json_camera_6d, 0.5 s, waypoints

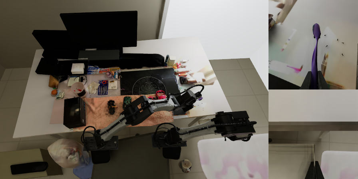R 563 241 1030, -5 -15 99, 99 -11 4, 2. L 377 90 997, 67 5 74, 40 82 -41, 11. Camera 968, 0 -48 -88
{"right": {"position": [0.563, 0.241, 1.030], "rotation": [-0.103, -0.983, -0.152, 0.993, -0.110, 0.038], "gripper": 0.002}, "left": {"position": [0.377, 0.090, 0.997], "rotation": [0.628, -0.573, -0.526, 0.401, 0.818, -0.412], "gripper": 0.011}}

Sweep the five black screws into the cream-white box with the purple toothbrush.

{"right": {"position": [0.556, 0.222, 1.042], "rotation": [-0.071, -0.986, -0.152, 0.995, -0.080, 0.059], "gripper": 0.000}, "left": {"position": [0.411, 0.079, 1.004], "rotation": [0.533, -0.612, -0.585, 0.459, 0.790, -0.407], "gripper": 0.000}}
